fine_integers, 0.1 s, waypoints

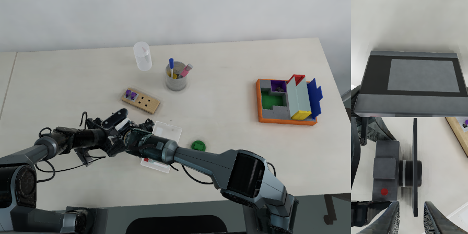R 265 146 118, 40 30 -87, 59 -81 -1, 26. L 287 212 47, 30 -44 -85, 82 58 -1, 92. Camera 10 -5 860, 39 -1 -92, -5 -100 -1
26476,14629,11753,-27397,-8916,-7282,2636,28748,21184,4727,12033,23312,-3541,9194

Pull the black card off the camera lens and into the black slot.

27088,14642,10705,-27357,-8971,-7360,2604,28540,21297,4322,12128,23316,-3548,5166
